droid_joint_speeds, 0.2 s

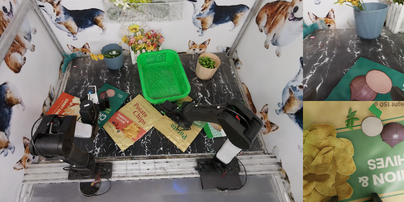R joints 43 96 48 -41 28 86, 240 -175 17, 34 -32 -89, -66 -75 2, 40. L joints -4 90 14 61 -6 2, 370 296 100, 96 4 -27, 3 -100 -6, 93. Camera -133 23 868, 51 -2 -86, -4 -100 0

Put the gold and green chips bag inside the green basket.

[-0.01, 0.01, 0.00, 0.02, 0.01, -0.01, 0.57, 0.00, 0.00, 0.00, 0.00, 0.00, 0.00, 0.00]
